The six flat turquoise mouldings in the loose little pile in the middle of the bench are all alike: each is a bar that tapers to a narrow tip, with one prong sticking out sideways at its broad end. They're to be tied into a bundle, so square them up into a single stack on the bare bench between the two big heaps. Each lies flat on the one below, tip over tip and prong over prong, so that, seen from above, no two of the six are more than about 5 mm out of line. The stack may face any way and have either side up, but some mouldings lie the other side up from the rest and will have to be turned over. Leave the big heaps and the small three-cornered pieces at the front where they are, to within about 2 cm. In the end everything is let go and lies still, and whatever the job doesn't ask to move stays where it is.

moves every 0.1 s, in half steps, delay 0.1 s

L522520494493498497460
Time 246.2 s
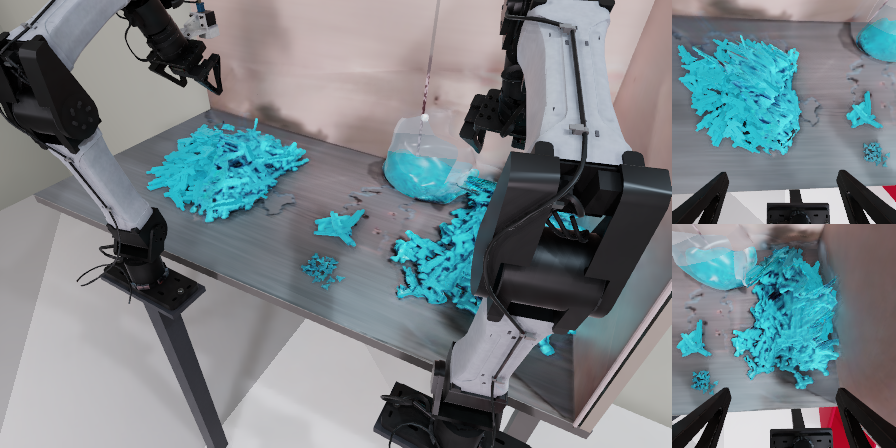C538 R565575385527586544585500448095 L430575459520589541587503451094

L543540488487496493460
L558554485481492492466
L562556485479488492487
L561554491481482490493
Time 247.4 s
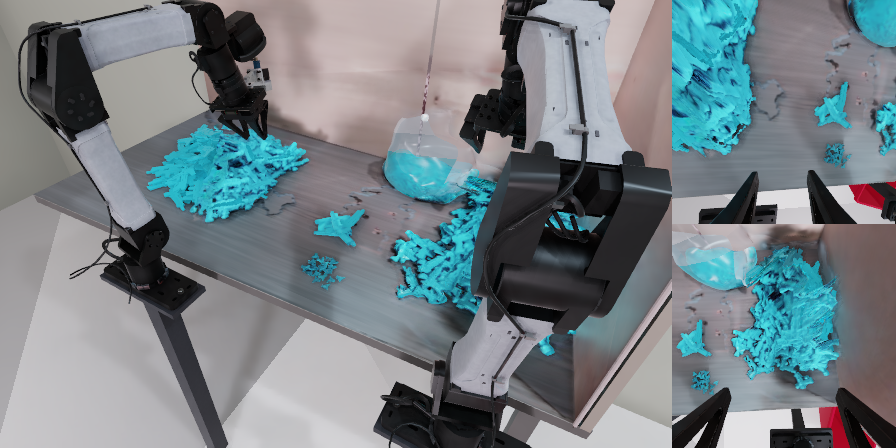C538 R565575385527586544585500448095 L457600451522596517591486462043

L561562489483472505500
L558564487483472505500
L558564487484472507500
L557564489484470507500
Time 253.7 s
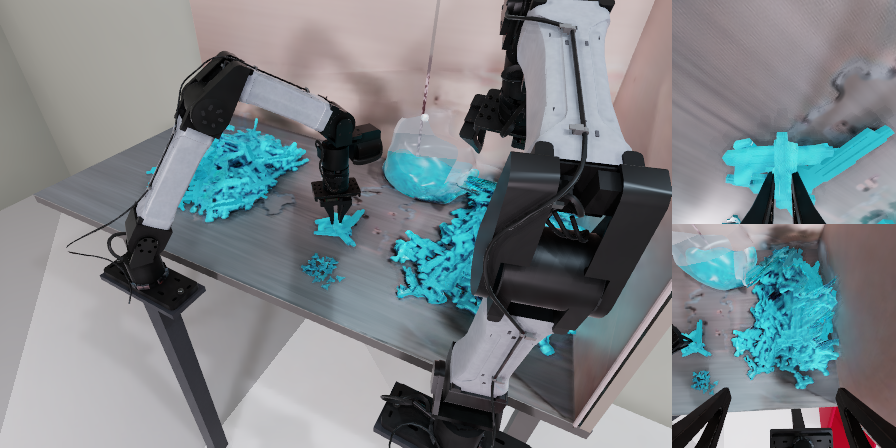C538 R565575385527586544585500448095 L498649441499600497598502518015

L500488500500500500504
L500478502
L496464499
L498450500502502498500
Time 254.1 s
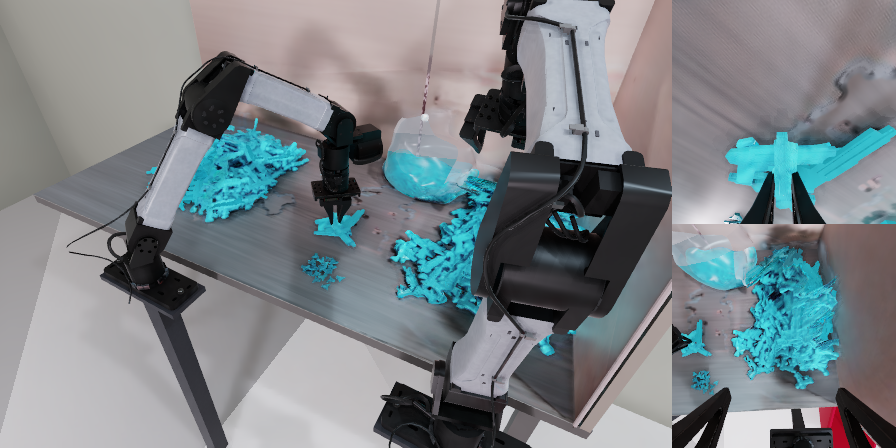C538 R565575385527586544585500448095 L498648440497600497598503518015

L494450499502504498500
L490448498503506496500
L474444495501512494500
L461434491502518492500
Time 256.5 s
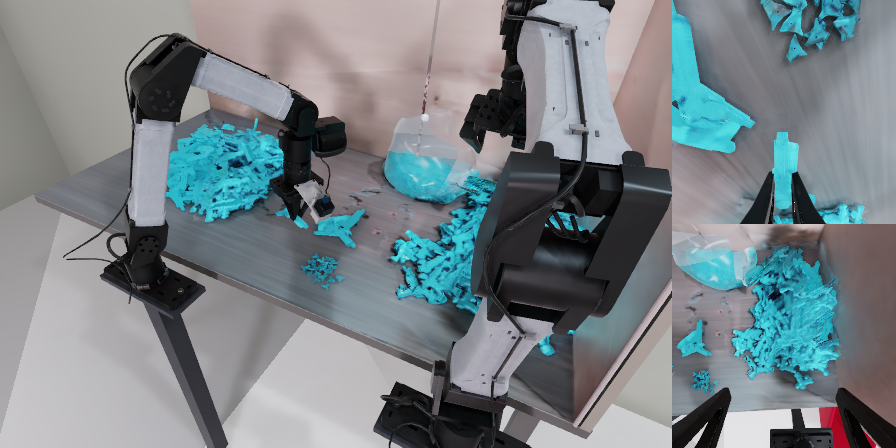C538 R565575385527586544585500448095 L476642434492600501420494441015

L490500500501514486500
L497496504503512484490
L500494502503510484490
L500494500501510486504
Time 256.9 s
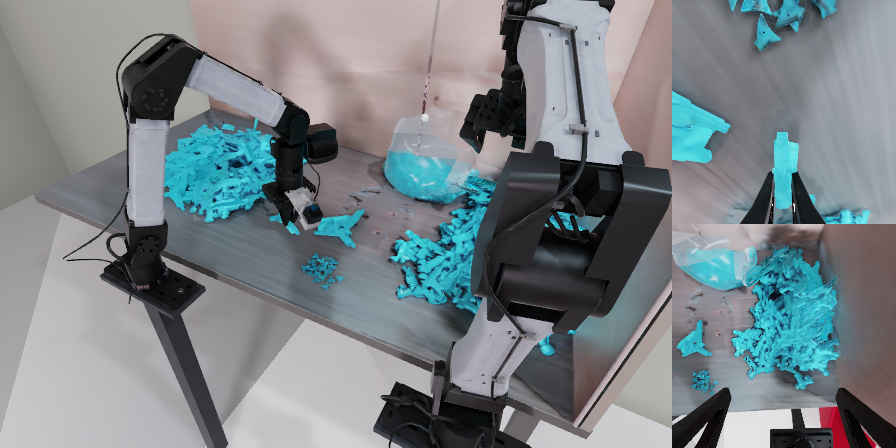C538 R565575385527586544585500448095 L472645434492600501416494446016

L500492500501508486500
L498494502501508486500
L498490500501506486490
L504486501501506486490
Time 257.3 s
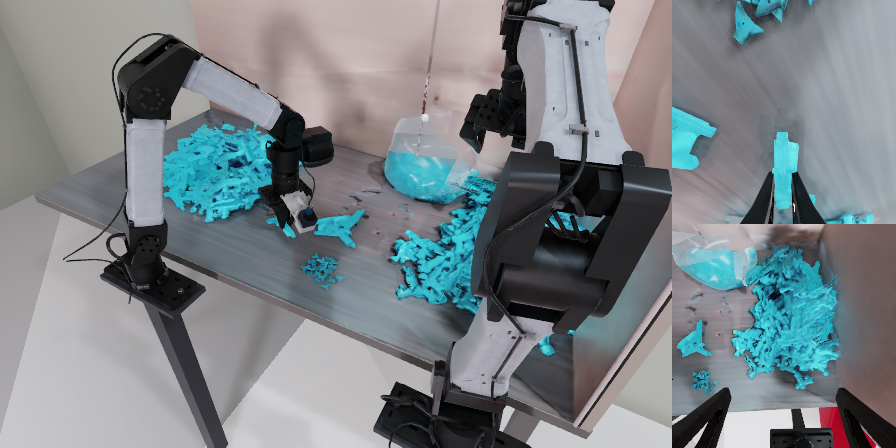C538 R565575385527586544585500448095 L469647433493600501415494448016

L510484502501504486504
L512484500501502486500
L510484500500502488500
L508484500500502488490
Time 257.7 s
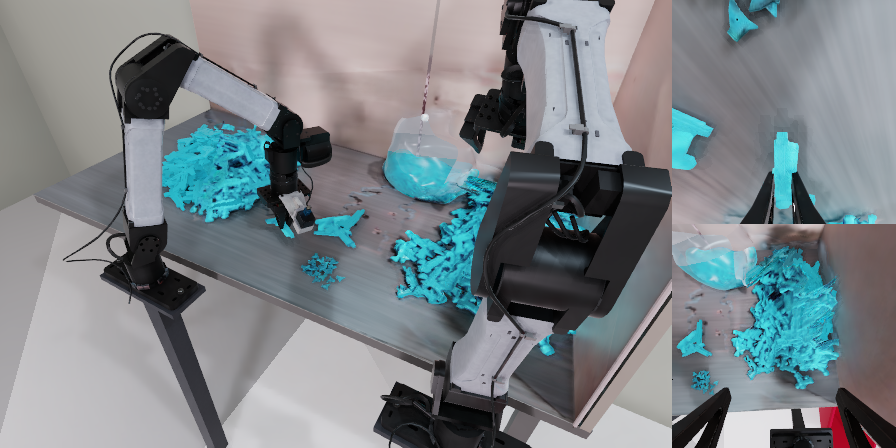C538 R565575385527586544585500448095 L470647434494600502414496449016

L509486498500502490490
L507492497500502492504
L505498495
L503502496
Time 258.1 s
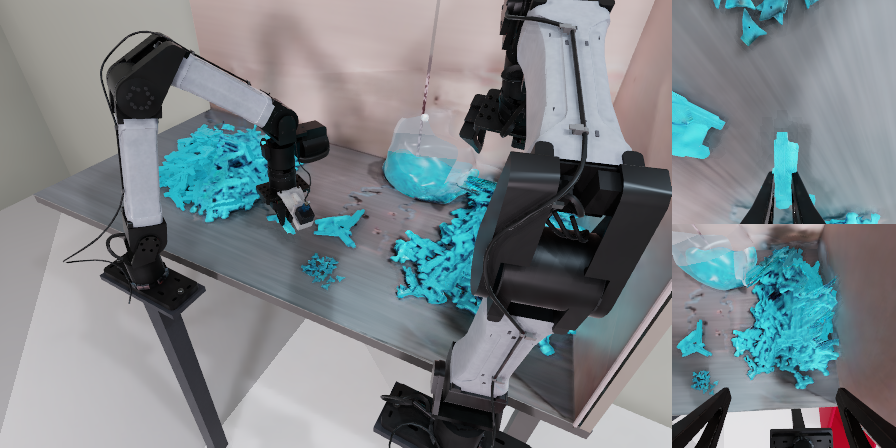C538 R565575385527586544585500448095 L470645434498600503413500450016

L502502498498500500490
hold
L500500500500498502504
hold
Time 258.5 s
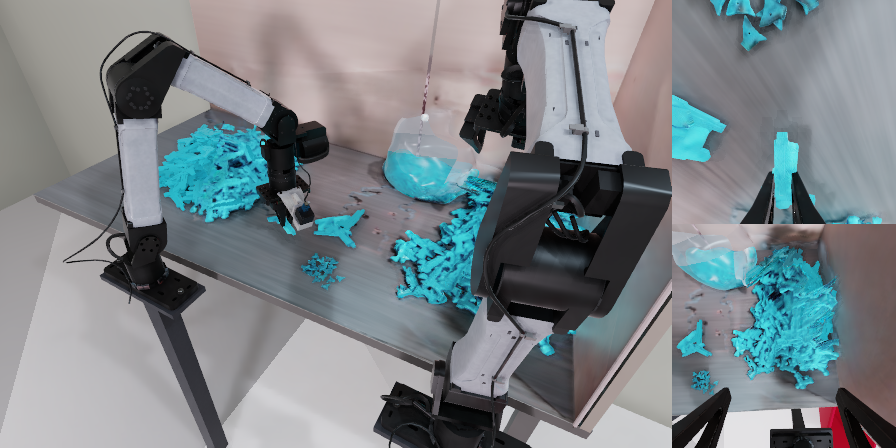C538 R565575385527586544585500448095 L471645433499600502413500450016

hold
L500510500502498500490
L502518500
L502526500502498500504
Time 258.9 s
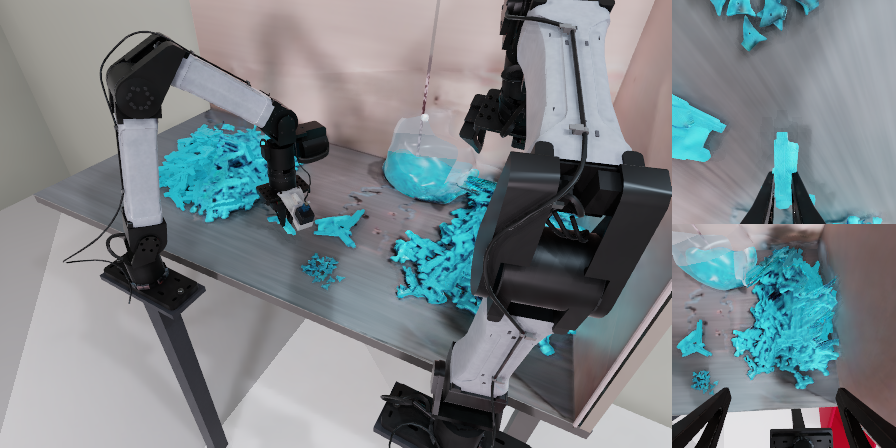C538 R565575385527586544585500448095 L471645433500600502413501450016

L500528500
L500530500502496502500
L498528498501496504490
L498530498
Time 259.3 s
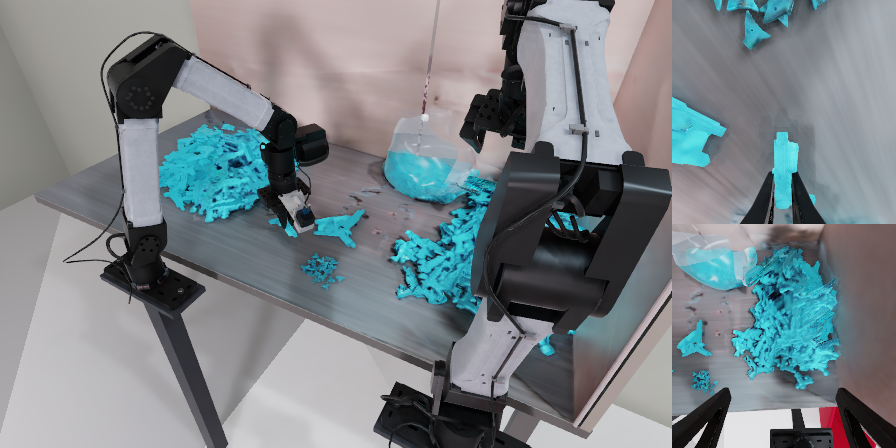C538 R565575385527586544585500448094 L471647434501600503414502450016

L496532497501498504504
L496528499
L494522499
L496516499501498504490
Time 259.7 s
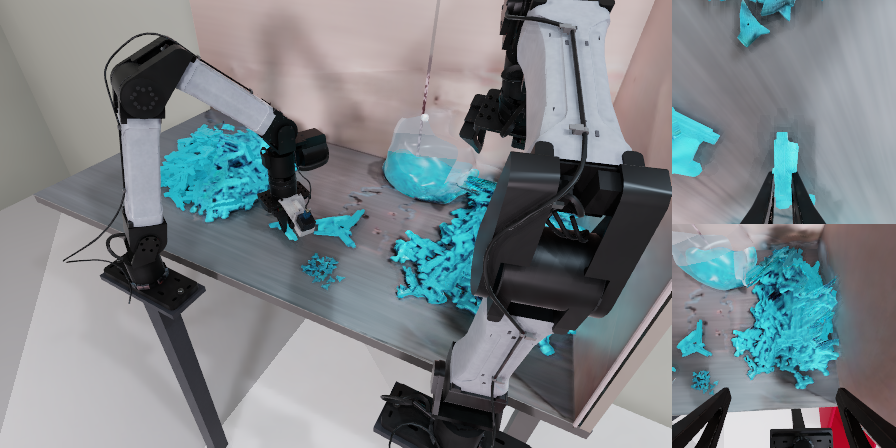C538 R565575385527586544585500448094 L471649434501600503414502449016

L496514497
L494514497501498504504
L494514497
L494512499
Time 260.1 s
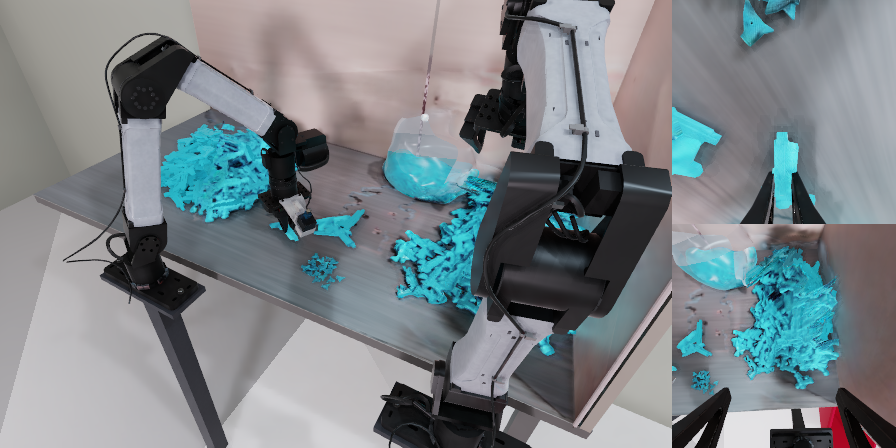C538 R565575385527586544585500448094 L471650434501600503414503449016

L496508499501500504490
hold
L500500498500500500504
hold
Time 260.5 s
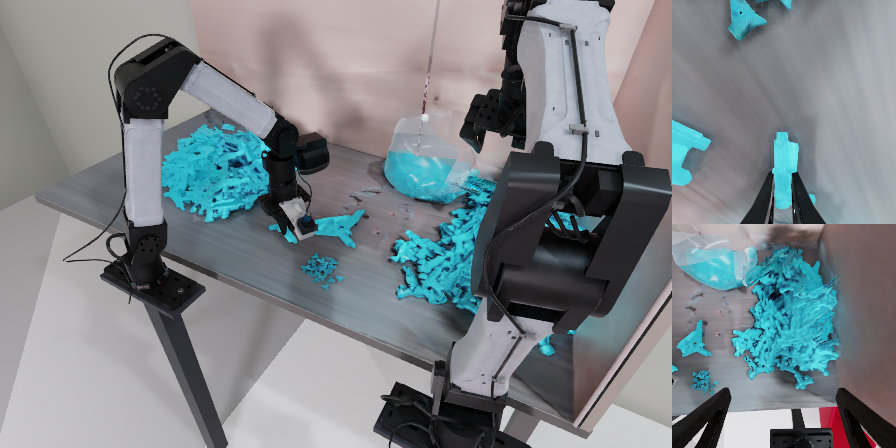C538 R565575385527586544585500448094 L471651434499600504414501448016

hold
L500500500500500500528
L500500500500500500528
L500500500500500500518
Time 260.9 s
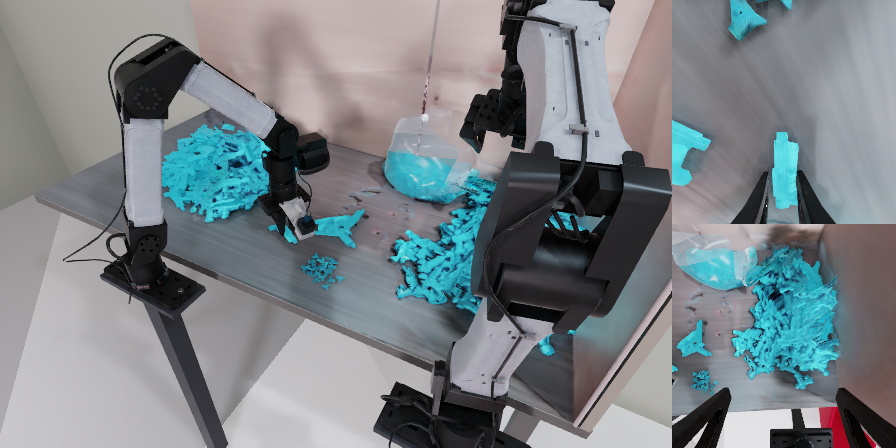C538 R565575385527586544585500448094 L471651434499600504415501448033

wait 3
L500486500
L500474500
L502452498
L506430501
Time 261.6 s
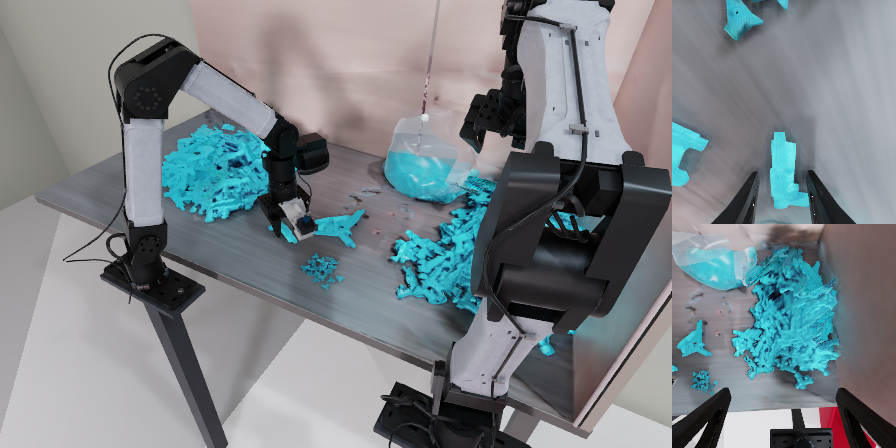C538 R565575385527586544585500448094 L470651433498600503415500448042

L516430503
L518440501
L540462495500502498500
L563474492
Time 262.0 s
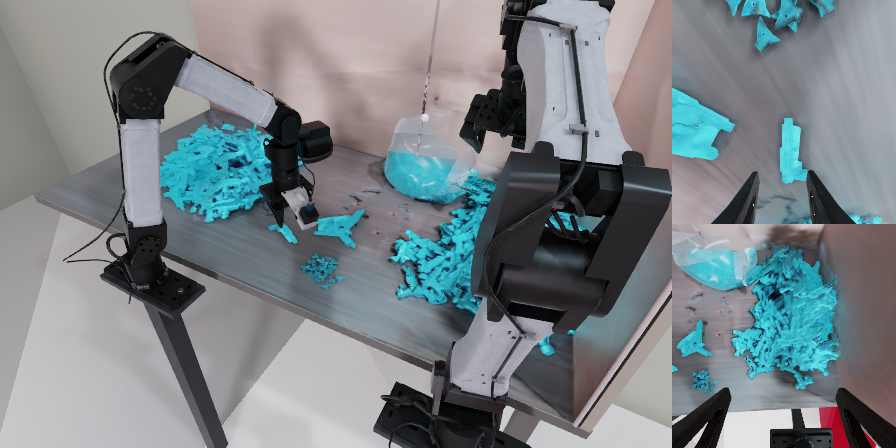C538 R565575385527586544585500448094 L473644434499600504414501448042

L562482494
L565492492498500500500
L565492490
L577490492
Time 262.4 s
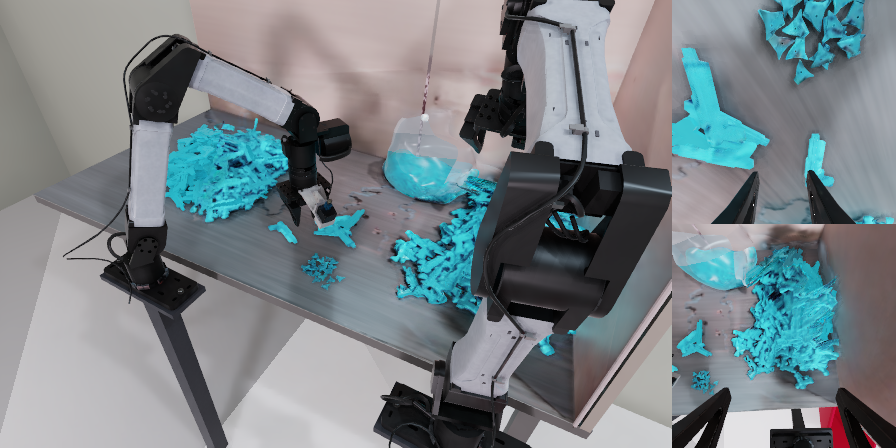C538 R565575385527586544585500448094 L483642432500600504413502450042

L563490492
L549492491498496500500
L538492493498494500500
L540492495498494500500
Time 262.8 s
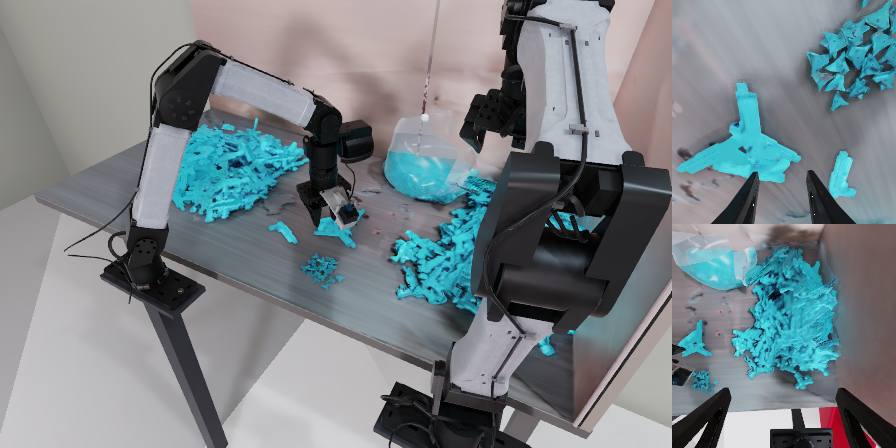C538 R565575385527586544585500448094 L494642431501600504413503450042

L538492495
L529492495
L525492497
L521494496
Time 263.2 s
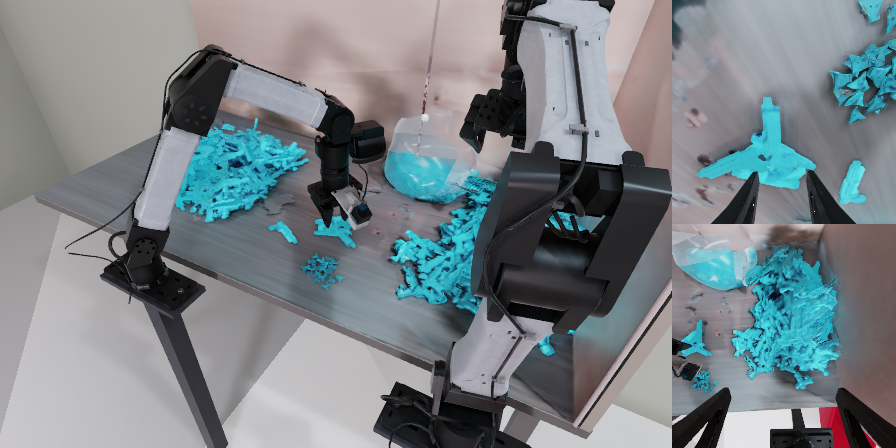C538 R565575385527586544585500448094 L500642431501600505414503449042

L521494496
L519494496
L521494496498498500500
L515492497
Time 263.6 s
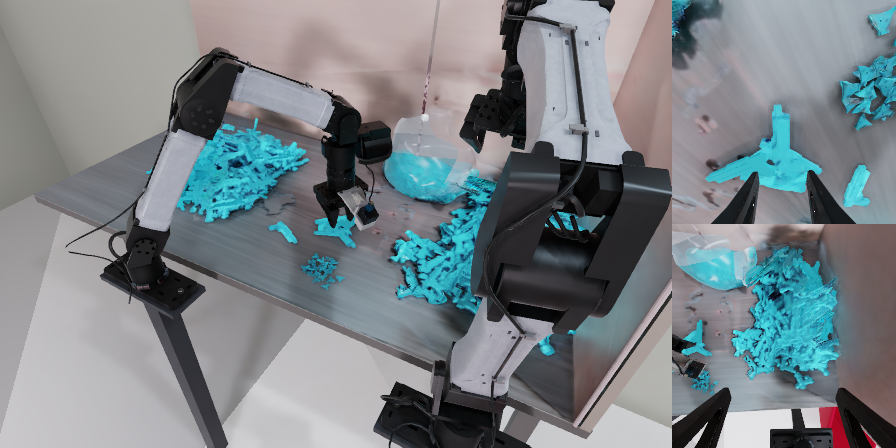C538 R565575385527586544585500448094 L502642431501600504414503449042

L511494498
L504494499
L504494499
L504494499
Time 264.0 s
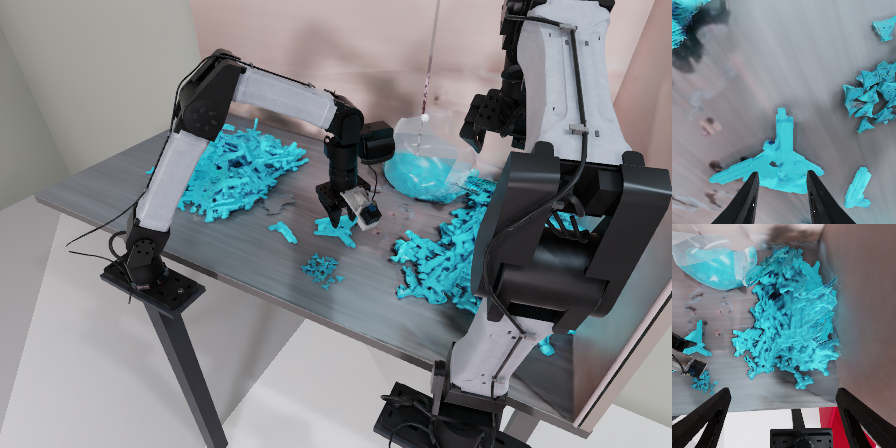C538 R565575385527586544585500448094 L503642430501600504415503448042

L506494499
L506494499
L504498499
hold
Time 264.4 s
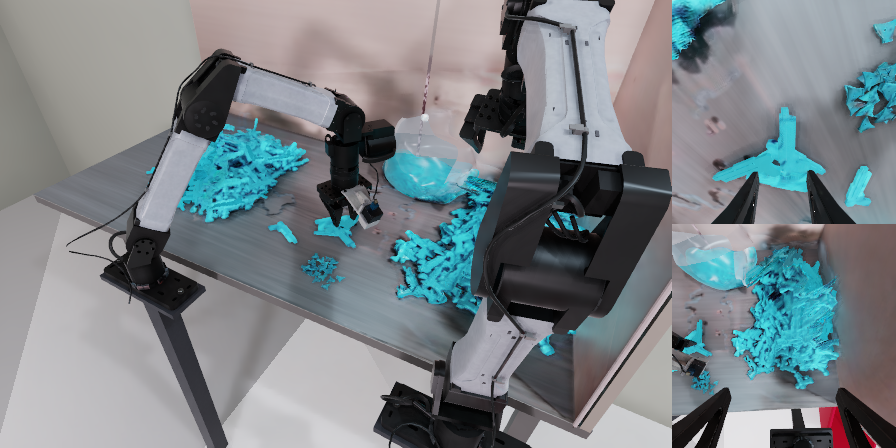C538 R565575385527586544585500448094 L504641431501600504415503448042

hold
hold
hold
hold
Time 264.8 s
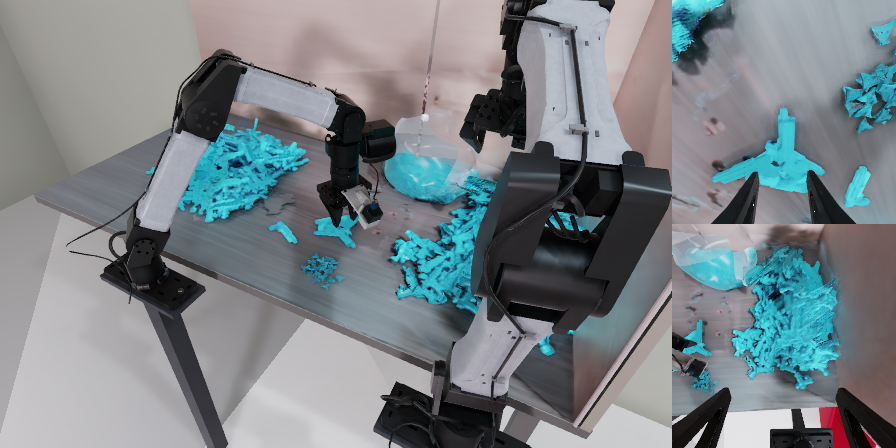C538 R565575385527586544585500448094 L504641430501600504415503448042

L501514496510500500500
L499524494518500501500
L499530494522500504500
L500528502518500501500
L503520515515498499500
